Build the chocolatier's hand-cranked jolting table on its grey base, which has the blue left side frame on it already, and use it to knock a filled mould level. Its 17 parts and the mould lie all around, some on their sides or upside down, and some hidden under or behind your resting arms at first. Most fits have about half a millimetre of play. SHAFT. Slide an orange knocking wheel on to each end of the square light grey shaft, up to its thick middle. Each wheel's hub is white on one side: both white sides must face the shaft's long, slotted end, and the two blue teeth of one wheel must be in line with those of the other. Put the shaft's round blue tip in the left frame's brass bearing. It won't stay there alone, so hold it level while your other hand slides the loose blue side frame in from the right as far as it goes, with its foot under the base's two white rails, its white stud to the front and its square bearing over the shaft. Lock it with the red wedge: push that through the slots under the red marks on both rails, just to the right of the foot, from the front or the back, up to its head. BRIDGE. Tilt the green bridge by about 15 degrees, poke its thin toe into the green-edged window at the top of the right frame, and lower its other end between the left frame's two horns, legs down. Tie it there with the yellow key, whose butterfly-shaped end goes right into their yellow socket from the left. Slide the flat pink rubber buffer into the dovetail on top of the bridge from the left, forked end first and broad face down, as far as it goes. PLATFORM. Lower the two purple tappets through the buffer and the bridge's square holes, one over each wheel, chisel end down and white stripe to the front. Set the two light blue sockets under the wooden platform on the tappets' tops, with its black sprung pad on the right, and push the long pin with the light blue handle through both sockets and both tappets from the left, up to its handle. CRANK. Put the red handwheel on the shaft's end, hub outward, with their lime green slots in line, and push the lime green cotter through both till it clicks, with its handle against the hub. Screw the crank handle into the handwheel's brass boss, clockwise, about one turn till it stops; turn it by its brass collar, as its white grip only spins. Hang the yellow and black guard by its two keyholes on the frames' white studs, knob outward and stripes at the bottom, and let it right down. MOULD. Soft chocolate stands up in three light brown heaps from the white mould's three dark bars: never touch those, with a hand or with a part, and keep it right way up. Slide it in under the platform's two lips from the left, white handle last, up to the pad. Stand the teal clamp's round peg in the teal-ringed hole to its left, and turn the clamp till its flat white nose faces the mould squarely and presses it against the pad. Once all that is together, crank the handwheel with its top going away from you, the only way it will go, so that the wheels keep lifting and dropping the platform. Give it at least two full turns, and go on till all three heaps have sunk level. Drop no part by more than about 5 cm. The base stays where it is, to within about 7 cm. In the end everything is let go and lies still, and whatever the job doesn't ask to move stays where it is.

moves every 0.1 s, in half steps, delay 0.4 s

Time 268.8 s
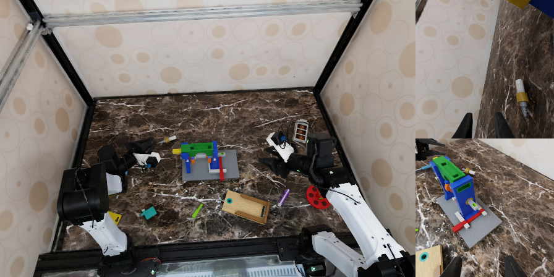C557 R547685351432552551560500580042 L442704379558518580530586459024

L396570475416428462506
L404564463420432466500
L415556448424434469505
L422548440428436471500
L423540420428432473505
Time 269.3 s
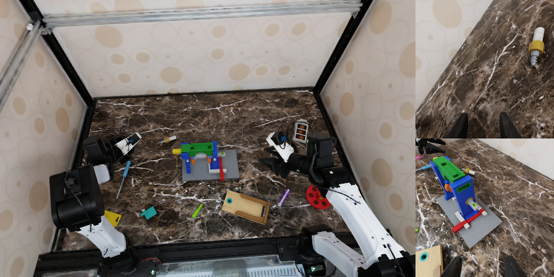C557 R547685351432552551560500580042 L418714383530549582568550446035

L424534406426430475500
L430522389421426476505
L435512375421424478500
L446500358419424480500
L453490342417424482500
